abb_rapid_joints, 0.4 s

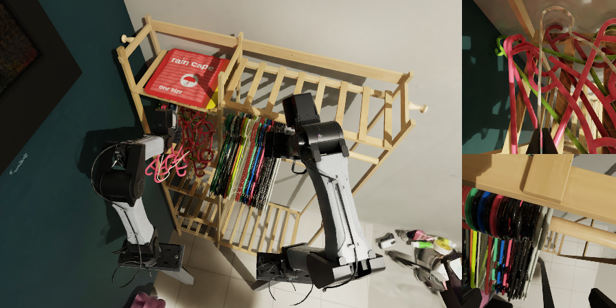R joints 16 77 99 -84 7 14, 271 -171 322, 47 1 -88, 1 -100 -1, 95. L joints 0 107 59 5 -8 10, 481 253 79, 72 15 -67, -2 -97 -23, 4. Camera -121 -35 921, 51 3 -86, 8 -100 1
T_ROB_R: MoveAbsJ [16.3,76.8,98.6,-84.4,7.0,13.9], vmax, fine, tool0;
T_ROB_R: g_MoveTo 94.6;
T_ROB_L: MoveAbsJ [-0.1,106.8,58.5,5.2,-8.5,9.9], vmax, fine, tool0;
T_ROB_L: g_MoveTo 4.3;

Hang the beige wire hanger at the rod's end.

T_ROB_R: MoveAbsJ [18.2,77.6,101.0,-85.1,0.8,12.1], vmax, fine, tool0;
T_ROB_R: g_MoveTo 44.1;
T_ROB_L: MoveAbsJ [3.3,101.0,57.7,-5.1,-5.6,8.6], vmax, fine, tool0;
T_ROB_L: g_MoveTo 0.0;
